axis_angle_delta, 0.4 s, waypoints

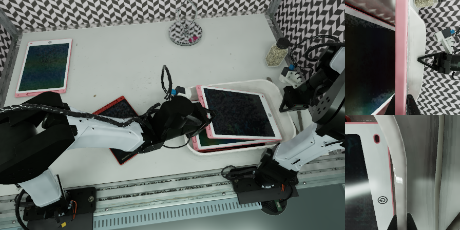R 198 -420 62, 2 22 -98, -1 -98 -22, 7. L 183 -166 111, 35 -83 -43, 6 -44 90, 8. Camera -109 -5 704, 46 -6 -89, -13 -99 0

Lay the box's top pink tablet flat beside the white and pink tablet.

right position: -1.6 0.6 -0.9; rotation: 0.34 0.94 0.01 4.1; gripper: 0.0
left position: 0.3 0.7 2.5; rotation: -0.83 -0.53 -0.16 5.0; gripper: 0.0
